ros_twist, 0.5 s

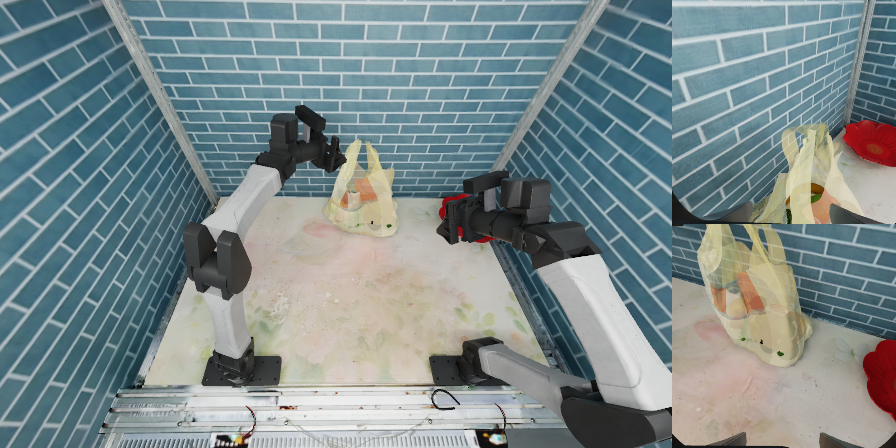R 272 -236 292, 76 30 -57, 37 -93 0, 62. L 512 58 341, 63 -76 -17, -77 -64 -2, 69. Camera -125 66 787, 64 -1 -77, 0 -100 1

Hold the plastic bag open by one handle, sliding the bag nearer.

right_twist: {linear: {x: 0.000, y: 0.000, z: 0.000}, angular: {x: 0.00, y: 0.00, z: 0.00}}
right_gripper: {position: 0.062}
left_twist: {linear: {x: 0.040, y: -0.075, z: -0.012}, angular: {x: 0.00, y: 0.01, z: -0.02}}
left_gripper: {position: 0.014}
